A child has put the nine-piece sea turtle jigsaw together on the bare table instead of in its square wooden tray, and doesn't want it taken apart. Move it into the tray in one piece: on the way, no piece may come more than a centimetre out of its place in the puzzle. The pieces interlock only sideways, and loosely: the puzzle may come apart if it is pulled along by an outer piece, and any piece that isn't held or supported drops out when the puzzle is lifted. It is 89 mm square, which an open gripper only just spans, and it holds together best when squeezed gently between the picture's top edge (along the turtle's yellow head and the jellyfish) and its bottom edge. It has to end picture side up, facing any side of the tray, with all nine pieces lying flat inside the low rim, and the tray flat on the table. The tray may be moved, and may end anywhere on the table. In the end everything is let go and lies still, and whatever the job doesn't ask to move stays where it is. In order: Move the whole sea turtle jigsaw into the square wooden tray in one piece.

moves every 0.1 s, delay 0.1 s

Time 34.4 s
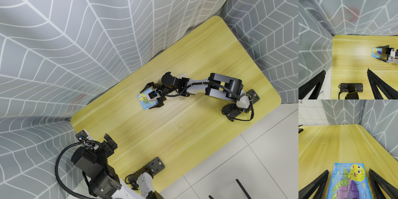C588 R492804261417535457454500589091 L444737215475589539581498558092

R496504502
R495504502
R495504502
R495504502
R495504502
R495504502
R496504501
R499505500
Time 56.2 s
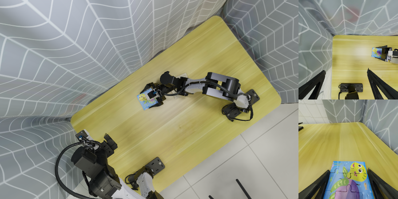C588 R492808261418536455452501588085 L444737215475589539581498558092

R501501500500500499493
hold
hold
R501500500500500500480
R501500500
hold
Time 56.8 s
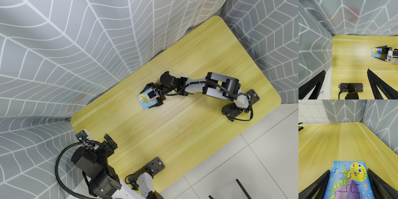C588 R492808261418536455452501588085 L444737215475589539581498558092

hold
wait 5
R501501501500500499504
hold
hold
hold
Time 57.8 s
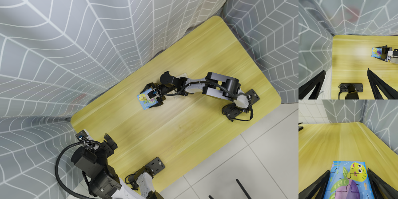C588 R492808261418536455452501588085 L444737215475589539581498558092

hold
R500500500500500500514
R500499500500500500508
R500500500500500500506
hold
hold
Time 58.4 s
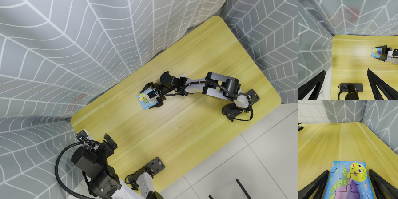C588 R492808261418536455452501588091 L444737215475589539581498558092

hold
hold
R501501499500501499500
hold
R501501500500502499500
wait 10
R501500499500502500500
hold
hold
hold
hold
hold
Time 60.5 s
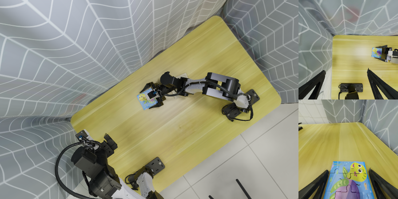C588 R491808261418536456453501588091 L444737215475589539581498558092

hold
hold
hold
hold
hold
hold
hold
hold
R502500500
R501499500
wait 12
R501498500
R501496500
R501496500
R501496500
R501495500
R501495500
R500497500
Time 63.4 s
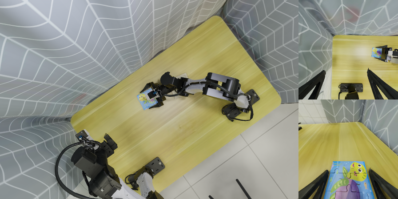C588 R492808261418536457454501589091 L444737215475589539581498558092

R500498500
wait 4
R500499500500500500494
R500500500500500500494
hold
hold
hold
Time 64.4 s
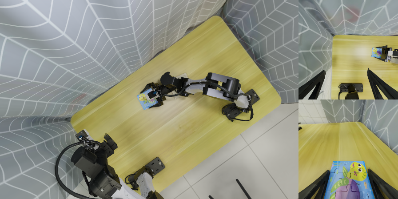C588 R492808261418536457454501589086 L444737215475589539581498558092

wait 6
R500500500500500500491
R500500499500500500491
R500500499500500500493
R500500500500500500493
R500500500500500500493
R500500500500500500480
hold
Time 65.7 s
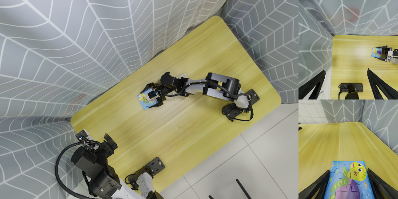C588 R492808261417536457454501589084 L444737215475589539581498558092

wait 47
R500499499502500501490
R501498499504500502490
R501498499504500502490
R500498499503500502490
R500498499503499502490
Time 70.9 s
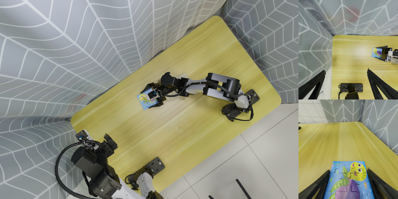C588 R492808261417537458455500589084 L444737215475589539581498558092

R500498499503499502490
R500498499503499502490
R500498499503499502490
R500498499503499502490
R500498499503499502490
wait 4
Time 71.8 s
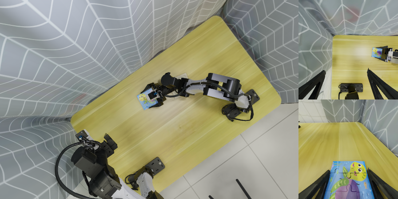C588 R492807261417537458454498589084 L444737215475589539581498558092

hold
hold
R498490500500500502490
R497481500501500504490
R500474503501500505490
R502467506501500507490
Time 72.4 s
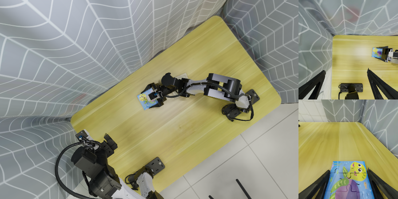C588 R493807261417537459454496589084 L444737215475589539581498558092

R513466512500501507490
R524468518499502506490
R522474518498502505490
R523475520498501505490
R527477519497500504490
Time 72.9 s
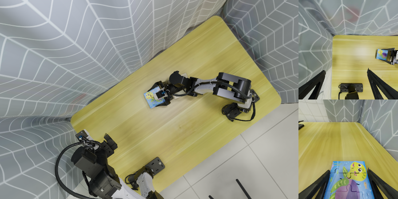C588 R502803263416538462457495590084 L444737215475589539581498558092

R530477519497500504490
R531478519497499504490
R533480517497499504490
R532481516497499504490
R533480516497499504490
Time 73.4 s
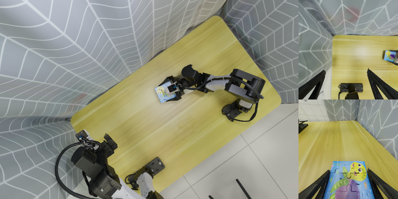C588 R517801270415539464460498592084 L444737215475589539581498558092

R534480517498498504490
R532480517498498504490
R530480516499498505490
R528481514499498506490
R524482513500497507490
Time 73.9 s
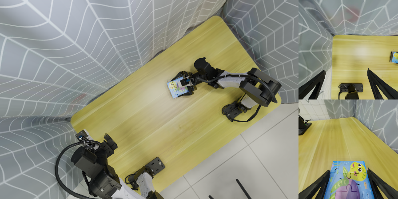C588 R532800277416541466463503593084 L444737215475589539581498558092

R518483510500497507490
R514485509500497507490
R511487507500497507490
R508489507500498506490
R506489506499498506490
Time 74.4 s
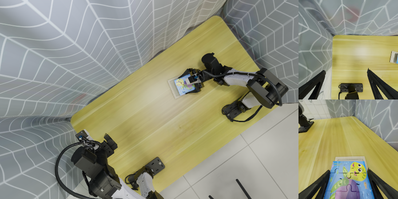C588 R541800280416541466463502593084 L444737215475589539581498558092

R505489507499498506490
R504488507499498506490
R503490506499498506490
R502492506499499506490
R501492505498499505490
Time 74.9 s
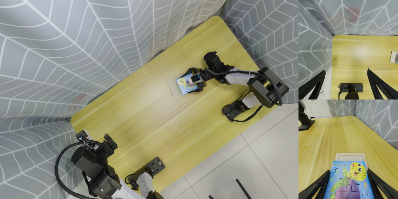C588 R544801281416541465462500593084 L444737215475589539581498558092

R500492504497499504490
R499491505497499504490
R498491505496500504490
R498491505497500504490
R498491505496500504490
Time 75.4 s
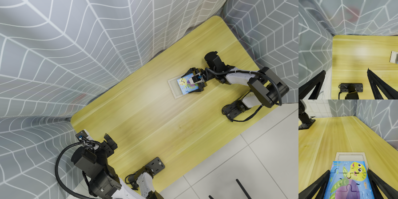C588 R544801280416541465462500592084 L444737215475589539581498558092

R498491505496500504490
R498491505496500504490
R498491505496500504490
R498491505496500504490
R497492504497500503490
R497494503
R496495503
R496496504
